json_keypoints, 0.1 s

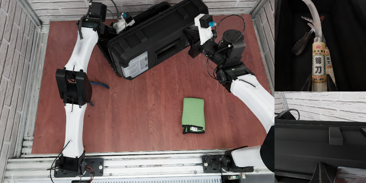R 461 -132 283, 77 61 -19, 62 -79 -2, 0. L 557 92 110, 19 -69 -69, -91 -39 14, 23. Camera 10 50 915, 33 1 -94, -3 -100 -2
{"right": {"points": [368.0, -205.1, 305.3, 454.4, -124.2, 283.1, 466.7, -140.0, 282.8]}, "left": {"points": [533.9, 175.3, 192.9, 537.7, 83.6, 112.7, 576.8, 100.3, 106.8]}}

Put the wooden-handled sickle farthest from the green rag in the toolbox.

{"right": {"points": [368.0, -205.1, 305.3, 454.4, -124.2, 283.2, 466.7, -140.0, 282.9]}, "left": {"points": [530.5, 163.6, 164.8, 537.8, 79.8, 78.7, 556.1, 87.1, 75.4]}}
